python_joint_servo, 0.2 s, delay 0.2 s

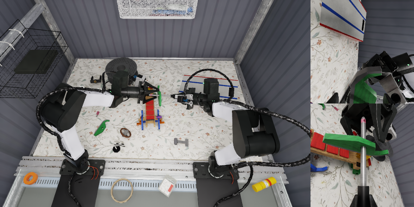R joints 8 82 35 15 -54 -74, 318 -124 140, 37 87 -32, 73 -7 68, 13. L joints -29 103 51 31 51 -74, 327 -26 149, 14 -96 -23, 4 -22 97, 54. Camera -189 -47 818, 56 3 -83, 3 -100 -1
right.servo_j([0.136, 1.437, 0.605, 0.257, -0.950, -1.284])
right.gripper.move(0.013)
left.servo_j([-0.509, 1.802, 0.898, 0.541, 0.892, -1.299])
left.gripper.move(0.054)

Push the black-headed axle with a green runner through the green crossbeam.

right.servo_j([0.125, 1.468, 0.604, 0.270, -0.978, -1.296])
right.gripper.move(0.000)
left.servo_j([-0.404, 1.715, 0.976, 0.304, 0.928, -1.062])
left.gripper.move(0.055)
